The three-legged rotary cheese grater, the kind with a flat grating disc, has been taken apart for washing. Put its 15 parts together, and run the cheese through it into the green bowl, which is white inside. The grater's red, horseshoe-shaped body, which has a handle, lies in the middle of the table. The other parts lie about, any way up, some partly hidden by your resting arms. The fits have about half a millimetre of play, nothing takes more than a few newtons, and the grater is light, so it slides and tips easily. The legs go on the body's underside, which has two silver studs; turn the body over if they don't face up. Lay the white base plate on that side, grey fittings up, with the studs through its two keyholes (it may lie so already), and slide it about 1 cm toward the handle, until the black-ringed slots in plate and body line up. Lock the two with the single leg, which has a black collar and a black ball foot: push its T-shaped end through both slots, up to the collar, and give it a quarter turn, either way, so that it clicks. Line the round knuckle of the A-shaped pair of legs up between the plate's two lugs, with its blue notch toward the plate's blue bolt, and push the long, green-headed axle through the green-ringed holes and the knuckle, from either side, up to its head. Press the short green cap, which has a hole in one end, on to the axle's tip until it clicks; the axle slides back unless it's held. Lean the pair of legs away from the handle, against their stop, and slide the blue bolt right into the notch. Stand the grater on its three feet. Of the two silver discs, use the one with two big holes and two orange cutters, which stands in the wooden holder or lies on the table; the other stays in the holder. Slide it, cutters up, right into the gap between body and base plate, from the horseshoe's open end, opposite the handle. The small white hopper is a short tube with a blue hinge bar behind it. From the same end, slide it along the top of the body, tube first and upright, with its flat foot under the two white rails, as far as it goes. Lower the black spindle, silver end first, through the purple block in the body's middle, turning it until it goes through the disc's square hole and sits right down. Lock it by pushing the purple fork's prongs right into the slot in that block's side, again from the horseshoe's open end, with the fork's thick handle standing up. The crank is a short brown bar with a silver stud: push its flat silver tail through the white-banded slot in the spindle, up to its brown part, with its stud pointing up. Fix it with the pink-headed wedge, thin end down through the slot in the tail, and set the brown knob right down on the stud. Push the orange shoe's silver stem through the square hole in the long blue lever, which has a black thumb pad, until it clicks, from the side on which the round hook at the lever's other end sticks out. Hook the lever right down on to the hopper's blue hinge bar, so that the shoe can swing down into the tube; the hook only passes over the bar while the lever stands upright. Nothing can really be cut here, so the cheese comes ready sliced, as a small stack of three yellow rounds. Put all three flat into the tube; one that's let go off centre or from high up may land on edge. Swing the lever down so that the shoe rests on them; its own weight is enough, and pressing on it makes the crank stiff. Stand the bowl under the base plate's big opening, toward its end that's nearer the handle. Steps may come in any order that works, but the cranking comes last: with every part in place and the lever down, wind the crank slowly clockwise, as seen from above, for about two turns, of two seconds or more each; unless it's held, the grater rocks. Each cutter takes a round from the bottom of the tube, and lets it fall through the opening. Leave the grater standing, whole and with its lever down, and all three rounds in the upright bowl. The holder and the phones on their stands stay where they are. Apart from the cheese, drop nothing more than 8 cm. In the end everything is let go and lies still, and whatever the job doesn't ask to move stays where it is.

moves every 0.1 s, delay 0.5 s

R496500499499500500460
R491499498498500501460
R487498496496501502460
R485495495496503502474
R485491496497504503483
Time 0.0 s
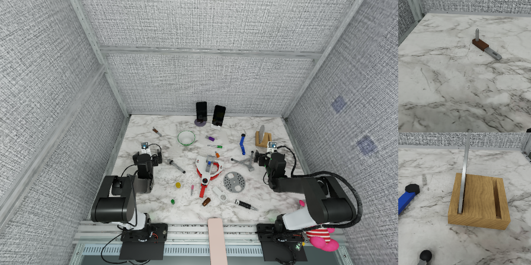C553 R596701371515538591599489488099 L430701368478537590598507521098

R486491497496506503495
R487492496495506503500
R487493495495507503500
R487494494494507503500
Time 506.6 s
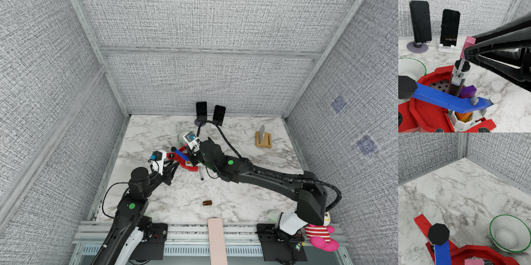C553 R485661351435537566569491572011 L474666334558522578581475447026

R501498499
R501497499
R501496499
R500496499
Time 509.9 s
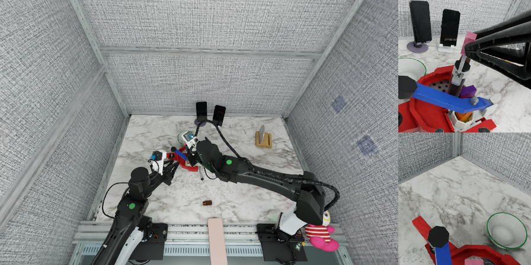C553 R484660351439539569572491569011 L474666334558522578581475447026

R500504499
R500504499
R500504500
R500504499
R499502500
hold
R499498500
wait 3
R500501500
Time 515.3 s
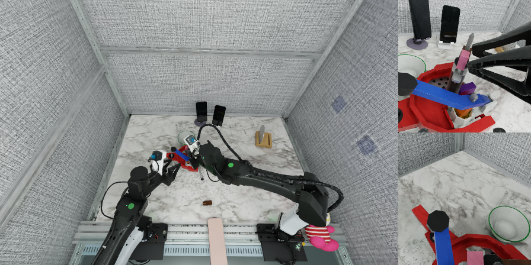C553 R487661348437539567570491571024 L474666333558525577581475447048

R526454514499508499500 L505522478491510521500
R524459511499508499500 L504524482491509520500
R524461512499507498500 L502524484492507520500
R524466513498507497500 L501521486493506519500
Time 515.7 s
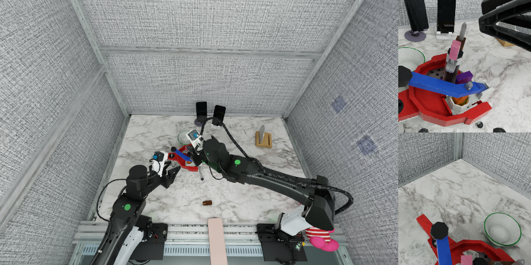C553 R490650350438538569572491569024 L474665328560535572580482443048

R524467515497508497500 L502520486493506519500
R517481510497506496500 L499516491495504515500
R511497503496504496500 L500518489494505517500
R508509499495503495500 L502519486494507521500
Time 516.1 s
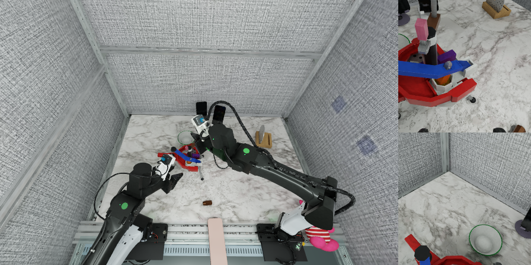C553 R494635355442535573576492564024 L478668323561550562575490435048

R506510499496502496500 L508520483492510524500
R505505499498502498500 L507523484492509526500
R505500499 L504525485492508527500
R505498500 L503525485493508527500
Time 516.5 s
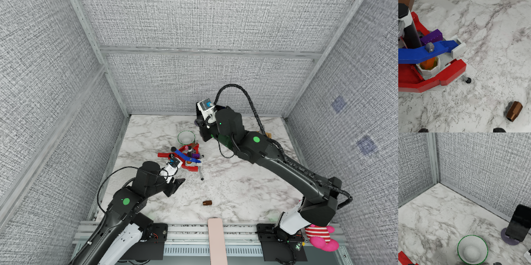C553 R499624359445534576579492561024 L480671319557562554572495430048

R504498500 L503523486493508527500
R503497500 L504523487493508527500
R503495500 L504524487492508527500
R502495500 L504523486492508527500
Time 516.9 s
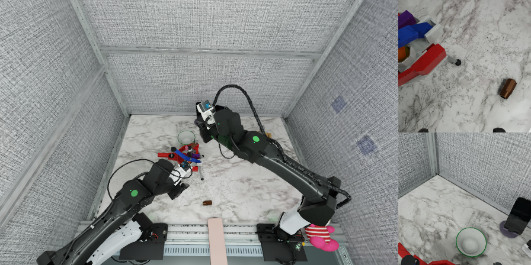C553 R499627359446538575579491561024 L486675314549577540561502421048

R502495500 L505524487492509527500
R501495499 L505524486493509527500
R501496499 L505524487492510528500
R500496499 L504523487492510529500
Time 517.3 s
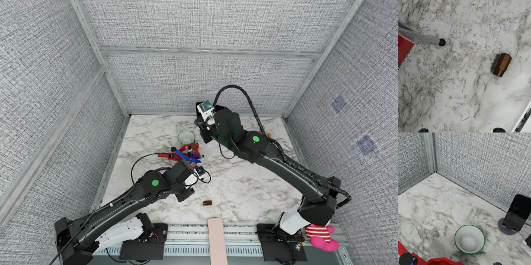C553 R500628359448539576580491560024 L492681310533590527549507413048

R501497499 L504523488492511529500
R500497499 L503523488492512530500
R500498499 L502523488492513530500
R500498499 L502522490492513530500
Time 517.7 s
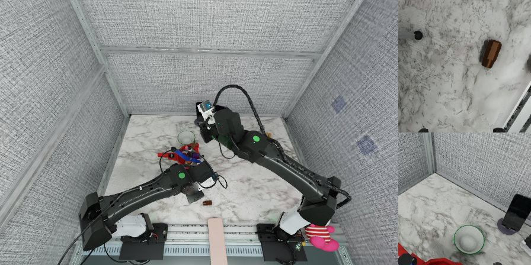C553 R500627359448539576580491559024 L500687307515598515538508408048

R500498499 L493516491494510525500
L489513493495509523500
L486509494495508521500
L489508495495507520500
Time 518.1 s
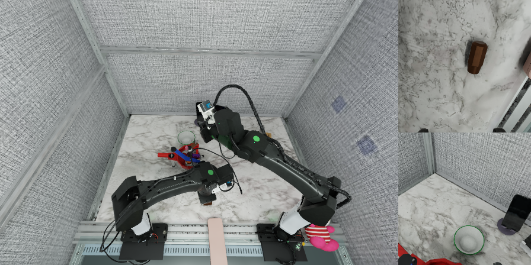C553 R500627359448539576580491559024 L509694306495600505526506404048

L486509494496506519500
L483508493496506518500
L482505492497506518500
L484505494497506517500
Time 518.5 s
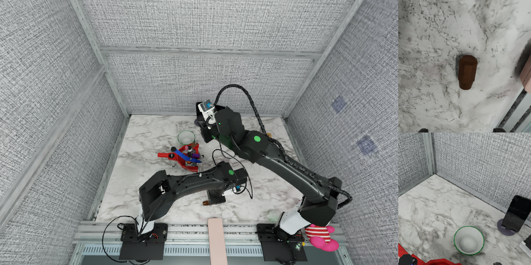C553 R500627359448538576580491559024 L515698306483598501518504402048

L484506494497506517500
L483507494497506517500
L482505494497505517500
L480503494497505516500
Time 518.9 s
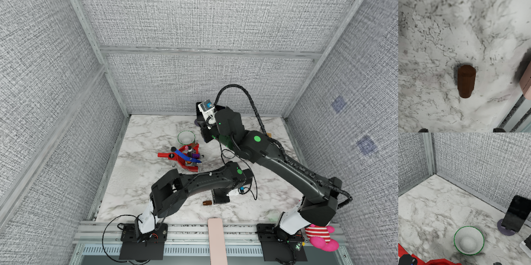C553 R500627359448538576580491559024 L518701306477597499514502401048

L477502493497504515500
L476501493498504514500
L476501493498503514500
L477501494498503513500
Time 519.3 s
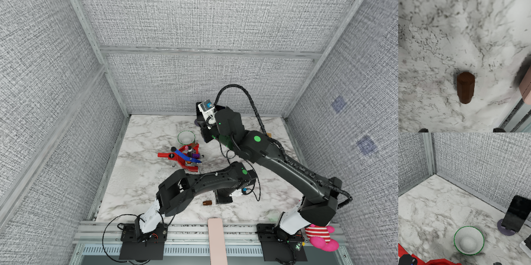C553 R500626359448538576580491559024 L521702306473596498512501401048

L479501494498503512500
L483500496499502510500
L487500497499501507500
L491500498499500504500
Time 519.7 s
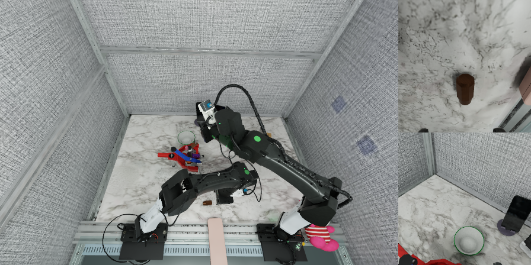C553 R500626359448538576580491559024 L521703306470595498510501401048

L494501499
L497501499
hold
hold
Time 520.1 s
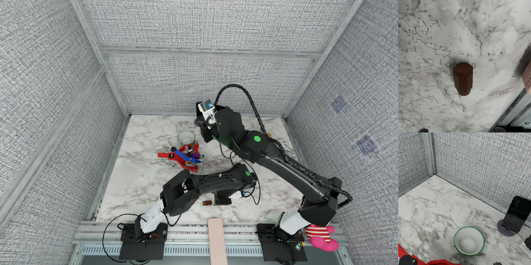C553 R500626359448538576580491559024 L517703305462593498508501400048

L501499501
L502499500
L502499500
L502499500
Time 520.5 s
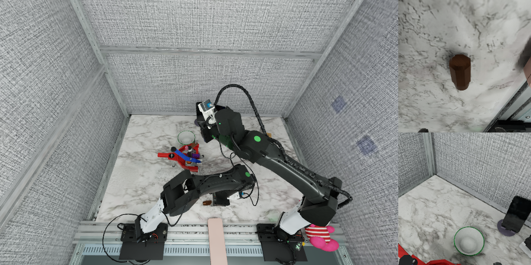C553 R500626359448538576580491559024 L515703304460591497508500400048

L502499500
L502499500
L502499500
L501513501500498499500
L500525503500496499500
L499527502500496499500
L501527502501496498500
L502526503501496498500
L502525502500496498500
L502521502500496498500
L501520502500497499500
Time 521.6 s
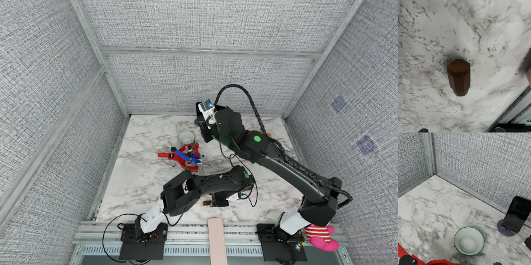C553 R500626359448538576580491559024 L514708304459591496508500400048

L500518501
L500517501
L499517501
L498517501
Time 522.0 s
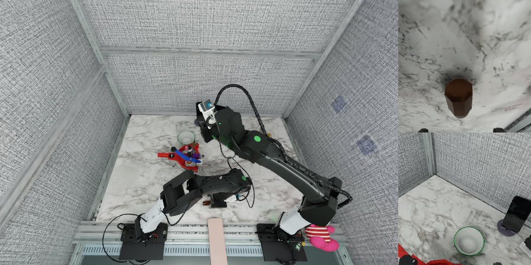C553 R500626359448538576580491559024 L514713304461592497509500400048

L497518501
L498515501
L499512501
L500509501
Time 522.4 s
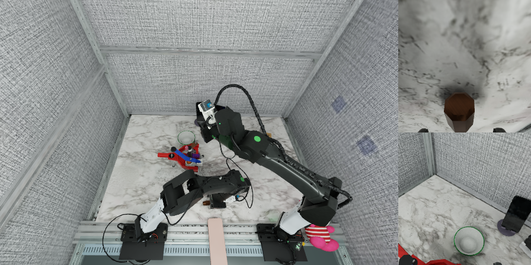C553 R500626359448538576580491559024 L514716305462592497510501400048

L499508500
L499507500
L499504500
hold
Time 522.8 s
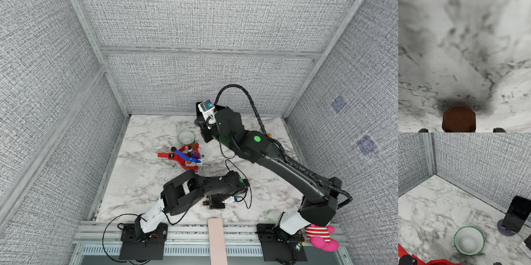C553 R500626359448538576580491559024 L513719305462592497510501400048

hold
hold
hold
L500499499500500500460
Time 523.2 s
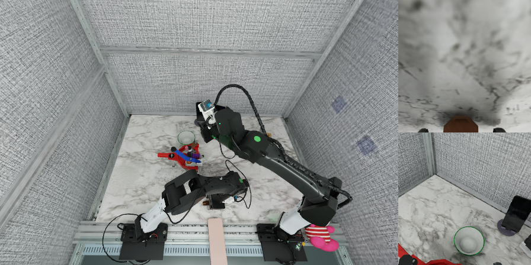C553 R500626359448538576580491559024 L513721305461592496511500401048

L500499499500500500460
L500499500500500500472
L500499500500500500479
L500499500500500500479
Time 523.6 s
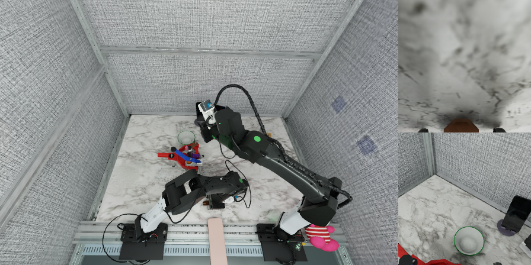C553 R500626359448538576580491559024 L513721305461592496512500401048

L500499500500500500479
L500499500
hold
hold
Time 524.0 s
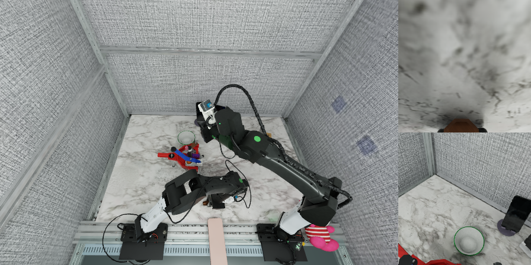C553 R500626359448538576580491559024 L513721305461592496512500401022

hold
R503506500499496501500 L499493499
R505512499498492503500 L499487499
R509518498496486506500 L498473499
R511514497497482510500 L497459499501499498490
R507506495499481512500 L493448500503498494490
R501500493500481512500 L487442500505497489490
R496497492501481511500 L481441500505497488490
R494494492502485509500 L482458499504497492490
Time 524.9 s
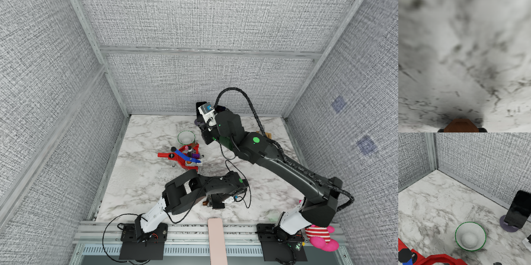C553 R502634360445542573578493562024 L512720304460591495512500401022

R497497492501485508500 L483464501504497492490
R499498492501485508500 L483466503505497490490
R503501494501485508500 L480459504506496487490
R504504494500484508500 L483451509508495482490
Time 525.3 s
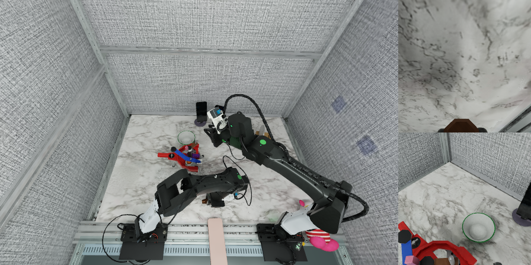C553 R507640360434540563570503572024 L510706304468595498514502401022

R503505492500482509500 L484450511509495481490
R502502491501483508500 L487460511508496483490
R502503490501482508500 L488463512508496483490
R502503490501481509500 L490463515509496482490
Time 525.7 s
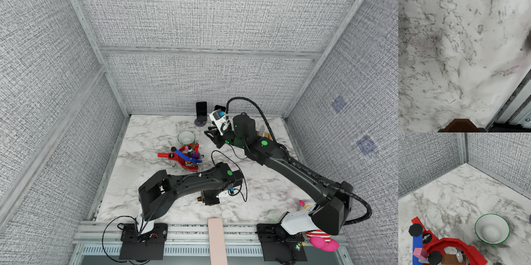C553 R508644360425538555562509578024 L504696304476597500518505402022

R502502491501484508500 L493468514508497484490
R503508491500483508500 L494465516509497482490
R503512491499481508500 L496463519510498479490
R502512493498483507500 L500469517509499482490
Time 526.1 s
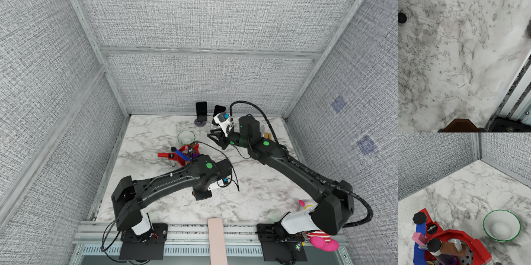C553 R511649360418535544552516584024 L499682307493599507527509404022

R503518493497482507500 L503465520512499479490
R504521491497479508500 L505463524513499477490
R504517492497483506500 L506459531515497473490
R501510493498487504500 L506455536517496470490
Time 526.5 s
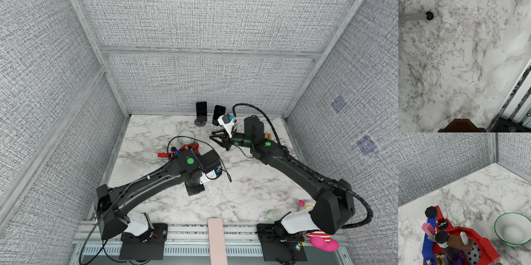C553 R513651359410528534540520590024 L493673311505599513536511407022

R498502491500491503500 L510456536518497470490
R498499492501493502500 L513458538518498470490
R499502494500495501500 L517460540519499470490
R500503495499495501500 L518460542520499470490
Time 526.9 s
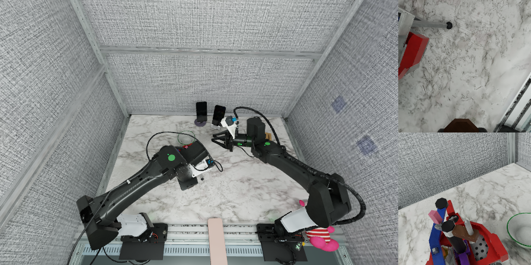C553 R515658360405524521527526593024 L489665317520596522544511411022

R500504496498497500500 L520460541520499472490
R500505498 L521459539521500474490
R501505500 L521460537521500476490
R501505501 L519461535520500477490
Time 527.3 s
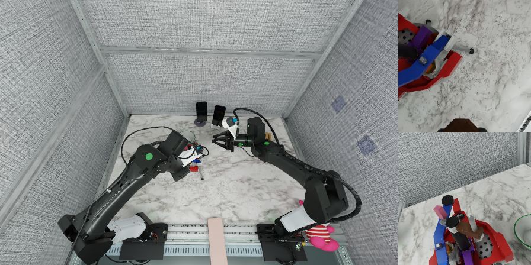C553 R515657358404521516522525594024 L486657325537586534556509417022

R501504501 L518461533520499478490
R501503501 L518461532520499479490
R500502500 L517462529519499480490
L516462529519499481490
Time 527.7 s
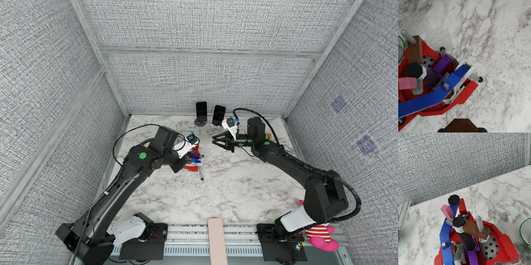C553 R515657357403520513518525595024 L488655335549576543561505421022

L516463528519499483490
L516464526519500484490
L515466525518500485490
L514468525517500486490
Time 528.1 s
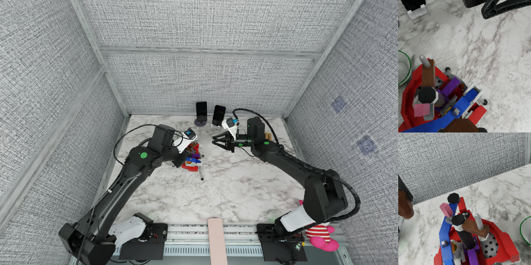C553 R515658357403521513519526595024 L490655341556567549565502424022

L514470525517500487490
L514470524516500487490
L513470523516500488490
L512469523516500488490
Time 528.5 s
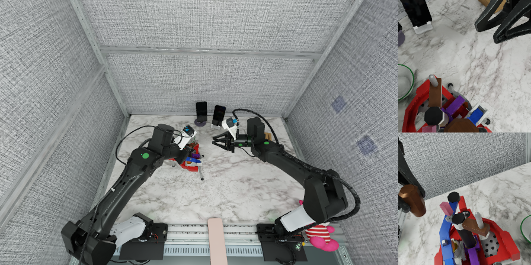C553 R515658357403521513519527594024 L491654346560560554567500426022

L512469522516500488490
L511471521516500489490
L511471519516500490490
L510470519516500490490
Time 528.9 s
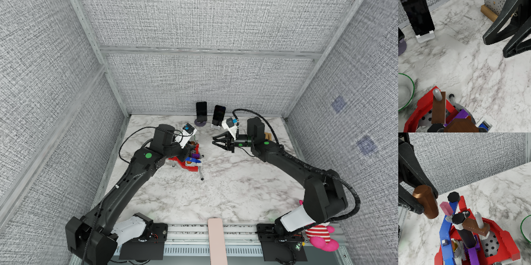C553 R515658357403522513519527594024 L493655350562555556568498427022

L509469518515500490490
L508470518515501491490
L508471517515501492490
L508472516515501492490
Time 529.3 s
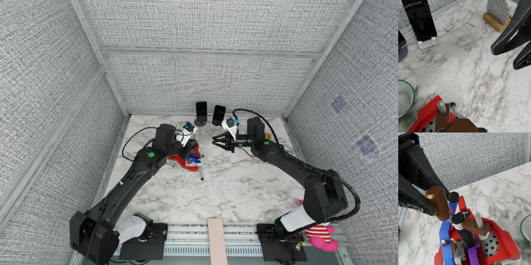C553 R515658357403522513519527594024 L494657354563552558569497428022

L507473515514501493490
L507474516514501493490
L506472515514501493490
L506473515514502493490
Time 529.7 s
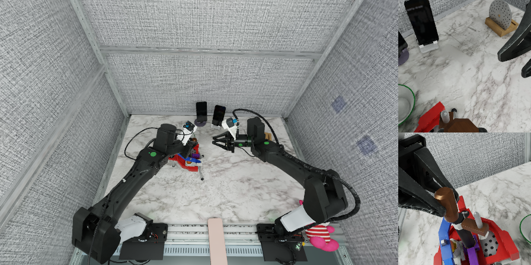C553 R515658357403522514519527594024 L495657356563550560570497429022

L506473514514502493490
L507473513514502493490
L507472511514502494490
L507470510514502494490
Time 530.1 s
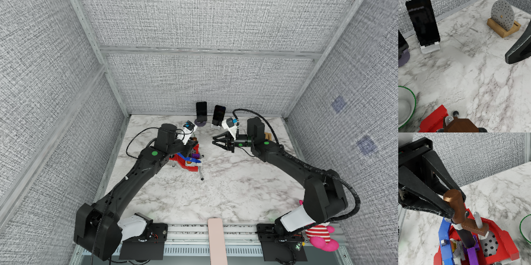C553 R515658357403522514519527594024 L495659358563549560570496429022

L506468510515502494490
L506468510515502494490
L506469510514502494490
L506471509513501494490
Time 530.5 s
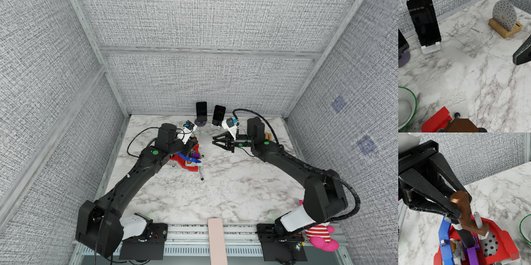C553 R515658357403522514519527594024 L495660359563549560570496429022

L505474507512501495490
L504478506510501496490
L503482504508501497490
L502487502506500498490
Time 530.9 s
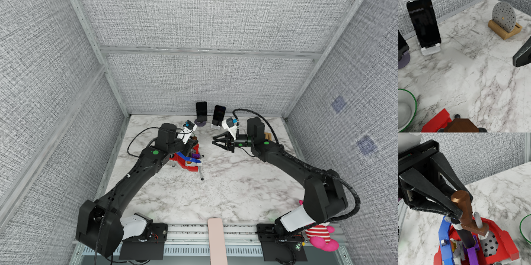C553 R515658357403522514519527594024 L496659360564547560570496429022

L500491501504500499490
L500494500
L499497499
hold
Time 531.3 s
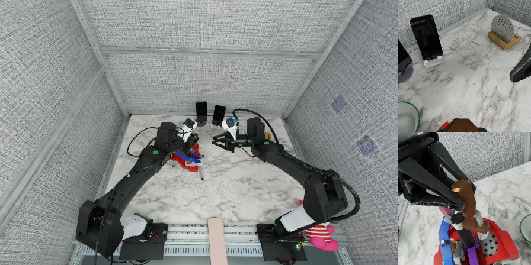C553 R515658357403522514519527594024 L497655362566541563569499428022

hold
hold
hold
hold
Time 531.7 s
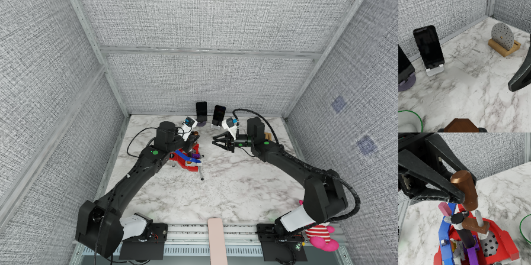C553 R515658357403522514519527594024 L497653362567538564569501428022

L500502501499497500490
L500502502498493500490
L499502504498490500490
L498502505497489500490
L497502505498491500490
L497502504498493499490
L498501503498496499490
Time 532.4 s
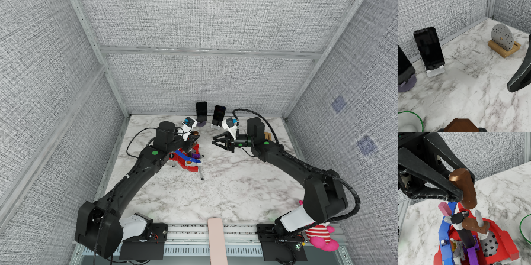C553 R515658357403522514519527594024 L497652362566538565570502429022

L499501501498497499490
hold
hold
hold
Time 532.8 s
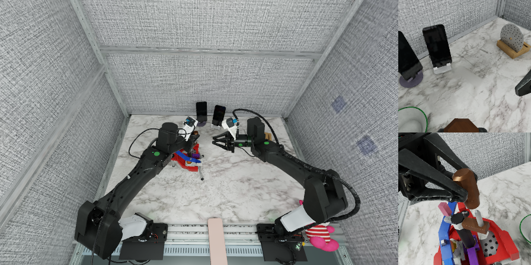C553 R515658357403522514519527594024 L496653363560539570575502434022

hold
hold
hold
L501504500
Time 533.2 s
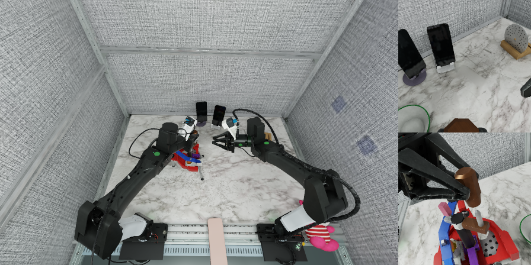C553 R515658357403522514519527594024 L496653364559539571576501435022

L501507500
L501507500
L500509500
L500509501
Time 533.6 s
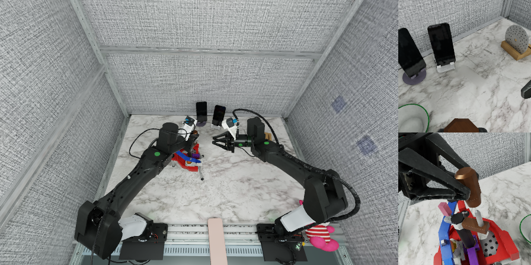C553 R515658357403522514519527594024 L496653364559539571577500436022

L500508501
L501504501
L501502502
L501501502
L501501502
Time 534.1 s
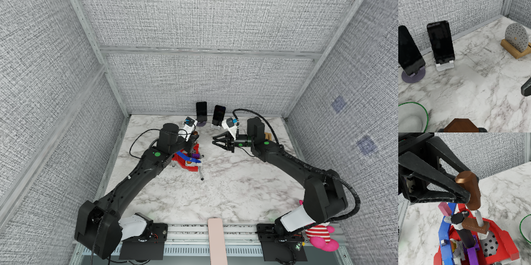C553 R515658357403522514519527594024 L496655363559540570577500436022

L501502502
L501502501
L500501501
hold
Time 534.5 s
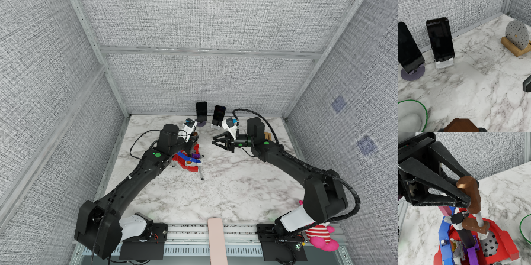C553 R515658357403522514519527594024 L496655363559540570577500436022

hold
hold
hold
hold
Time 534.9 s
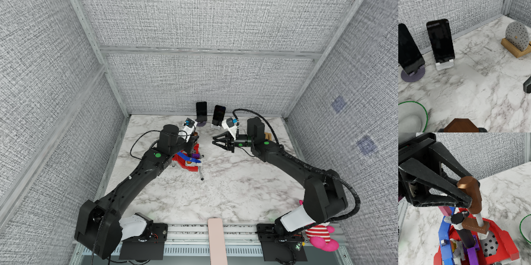C553 R515658357403522514519527594024 L496656363559539571577500436022

L500502500
L500503501
L500504500
L500505501
L500505501
L500505501
L500506501
L501507501
